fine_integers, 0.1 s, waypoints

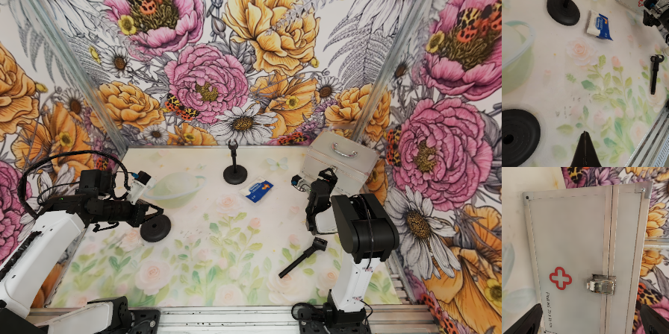R 454 -362 109, 87 -46 -19, 15 -13 98, 96. L 269 222 193, 36 -62 -70, -53 -75 39, 0. Camera -68 -61 797, 65 -1 -76, -1 -100 0
45376,-36244,10942,15928,9165,8098,9591,26940,22151,19265,24012,-5651,7205,0

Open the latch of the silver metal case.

45679,-37596,13402,14961,9516,8328,9640,26980,22153,19342,24005,-5618,7158,0
